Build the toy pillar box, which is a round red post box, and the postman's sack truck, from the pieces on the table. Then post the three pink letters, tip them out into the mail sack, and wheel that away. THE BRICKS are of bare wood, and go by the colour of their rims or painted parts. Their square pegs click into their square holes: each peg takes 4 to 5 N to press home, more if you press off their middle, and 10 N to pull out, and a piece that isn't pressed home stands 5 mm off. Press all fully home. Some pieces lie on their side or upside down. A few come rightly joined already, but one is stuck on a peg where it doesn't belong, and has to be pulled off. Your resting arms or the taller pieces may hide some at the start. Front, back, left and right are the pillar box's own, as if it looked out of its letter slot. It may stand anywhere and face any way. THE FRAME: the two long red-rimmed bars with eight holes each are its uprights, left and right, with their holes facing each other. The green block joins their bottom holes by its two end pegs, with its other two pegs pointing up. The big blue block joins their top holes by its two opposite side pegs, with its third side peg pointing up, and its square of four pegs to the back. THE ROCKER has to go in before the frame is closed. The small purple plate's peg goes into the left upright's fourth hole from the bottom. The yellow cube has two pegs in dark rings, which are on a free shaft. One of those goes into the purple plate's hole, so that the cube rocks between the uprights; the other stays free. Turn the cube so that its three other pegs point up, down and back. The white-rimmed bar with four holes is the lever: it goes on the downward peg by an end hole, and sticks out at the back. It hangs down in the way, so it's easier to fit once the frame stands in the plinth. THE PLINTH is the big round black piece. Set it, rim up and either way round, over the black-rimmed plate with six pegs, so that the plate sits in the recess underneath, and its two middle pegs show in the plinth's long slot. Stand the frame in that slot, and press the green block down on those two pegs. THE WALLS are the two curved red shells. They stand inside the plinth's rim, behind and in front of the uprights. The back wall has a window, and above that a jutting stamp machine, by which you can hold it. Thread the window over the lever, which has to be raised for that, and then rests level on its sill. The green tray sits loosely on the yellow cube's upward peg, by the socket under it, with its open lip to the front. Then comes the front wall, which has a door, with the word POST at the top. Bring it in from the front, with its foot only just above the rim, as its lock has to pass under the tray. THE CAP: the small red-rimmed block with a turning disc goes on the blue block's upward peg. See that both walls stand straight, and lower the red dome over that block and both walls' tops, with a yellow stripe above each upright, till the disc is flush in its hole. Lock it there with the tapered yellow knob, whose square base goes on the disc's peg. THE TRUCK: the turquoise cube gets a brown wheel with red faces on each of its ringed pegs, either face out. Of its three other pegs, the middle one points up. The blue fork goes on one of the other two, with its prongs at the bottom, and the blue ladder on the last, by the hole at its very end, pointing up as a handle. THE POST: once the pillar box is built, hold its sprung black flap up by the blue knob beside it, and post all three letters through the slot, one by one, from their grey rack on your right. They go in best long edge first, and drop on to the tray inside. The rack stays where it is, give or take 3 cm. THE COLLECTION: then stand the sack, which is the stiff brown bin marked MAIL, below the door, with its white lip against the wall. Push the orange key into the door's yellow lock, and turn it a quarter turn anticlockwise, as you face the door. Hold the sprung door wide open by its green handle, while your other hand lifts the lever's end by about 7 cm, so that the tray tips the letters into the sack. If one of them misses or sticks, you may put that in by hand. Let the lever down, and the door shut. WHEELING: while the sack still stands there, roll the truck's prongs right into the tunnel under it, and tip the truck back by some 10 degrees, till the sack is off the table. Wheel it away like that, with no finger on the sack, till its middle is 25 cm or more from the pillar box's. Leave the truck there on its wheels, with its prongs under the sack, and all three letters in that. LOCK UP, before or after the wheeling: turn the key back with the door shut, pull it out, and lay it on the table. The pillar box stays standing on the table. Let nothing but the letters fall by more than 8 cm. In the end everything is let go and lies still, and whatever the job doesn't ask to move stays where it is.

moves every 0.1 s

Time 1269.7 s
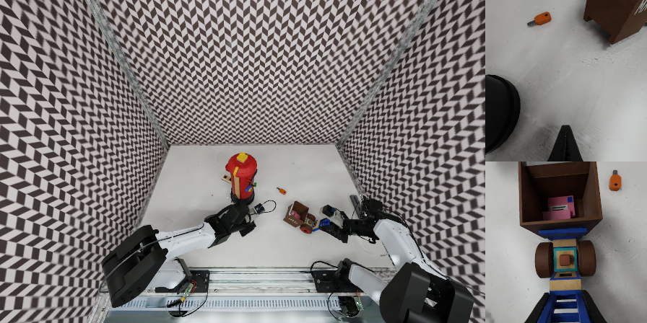C551 R581684308442575530549503587031 L511688317558570542549512414000

R513504490497496495490
R511504490497497495490
R511505490497497495490
R511505491496498495490
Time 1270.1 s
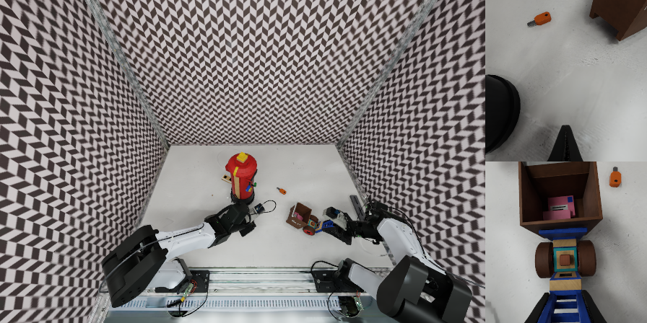C551 R584684307441575530548503588031 L511688317558570542549512414000

R510505491496498496490
R511505491496498496490
R511505491496498495490
R511504492496498495490
